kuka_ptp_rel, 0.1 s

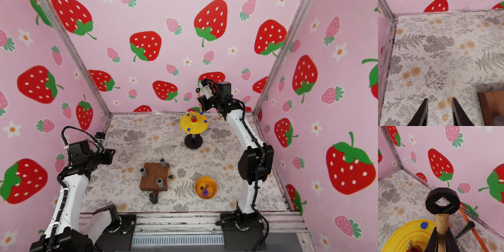R joints 13 110 110 -27 -24 -12, 532 -123 336, 71 57 -41, 63 -78 0, 11. L joints 18 55 46 -35 17 16, 289 346 204, 74 -7 -66, -10 -100 0, 31. Camera -126 -56 898, 64 0 -77, -1 -100 -1

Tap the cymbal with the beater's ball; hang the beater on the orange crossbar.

R: PTP_REL {A1 0.04, A2 -0.02, A3 -0.42, A4 0.51, A5 -0.02, A6 0.02}
R: GRIP(4.6)
L: GRIP(31.6)
